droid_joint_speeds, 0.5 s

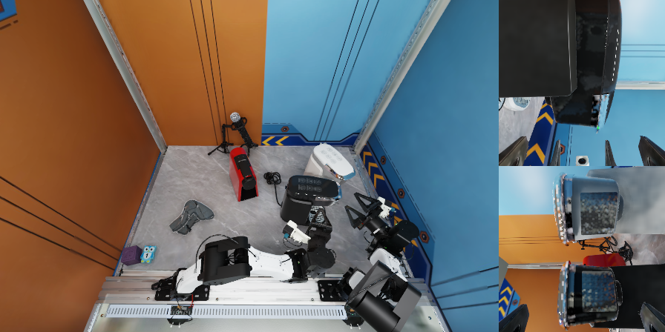R joints -45 59 12 48 -75 91, 265 -338 200, 86 52 -1, -1 0 -100, 95. L joints -86 124 80 44 -72 -90, 203 -194 199, 97 -24 -1, 0 -1 100, 95. Camera -123 45 896, 63 1 -78, 1 -100 -1

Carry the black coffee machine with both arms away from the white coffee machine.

[0.25, 0.14, 0.01, 0.16, 0.07, 0.01, 0.00, 0.13, 0.11, 0.20, -0.16, 0.15, -0.02, 0.00]
